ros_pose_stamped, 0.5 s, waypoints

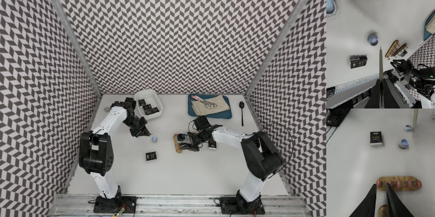R 279 -31 58, -7 71 -70, 99 12 1, 22. L 317 155 136, -9 -60 -79, 52 -70 48, 8. Camera -105 64 884, 63 1 -78, 1 -100 -1
right_pose: {position: {x: 0.2793, y: -0.0310, z: 0.0583}, orientation: {x: -0.611, y: -0.691, z: -0.261, w: 0.284}}
right_gripper: {position: 0.0218}
left_pose: {position: {x: 0.3174, y: 0.1551, z: 0.1360}, orientation: {x: 0.914, y: 0.246, z: -0.127, w: 0.296}}
left_gripper: {position: 0.0076}

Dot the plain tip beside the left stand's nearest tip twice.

right_pose: {position: {x: 0.2784, y: -0.0300, z: 0.0605}, orientation: {x: -0.607, y: -0.694, z: -0.270, w: 0.278}}
right_gripper: {position: 0.0227}
left_pose: {position: {x: 0.3175, y: 0.1555, z: 0.1364}, orientation: {x: 0.914, y: 0.246, z: -0.127, w: 0.296}}
left_gripper: {position: 0.0000}
